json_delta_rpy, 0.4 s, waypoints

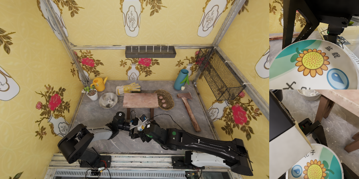R 165 -16 187, 55 47 -69, 65 -76 0, 80. L 167 -14 141, -14 -97 -18, -99 14 -1, 73. Camera -95 25 890, 63 3 -77, 1 -100 -2

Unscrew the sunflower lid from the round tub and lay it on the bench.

{"right": {"position": {"x": -23.6, "y": 3.5, "z": 3.0}, "rotation": {"roll": -0.1, "pitch": -0.8, "yaw": 32.7}, "grip": 0.78}, "left": {"position": {"x": -2.2, "y": 1.5, "z": -2.6}, "rotation": {"roll": 0.6, "pitch": 0.5, "yaw": -0.7}, "grip": 0.70}}
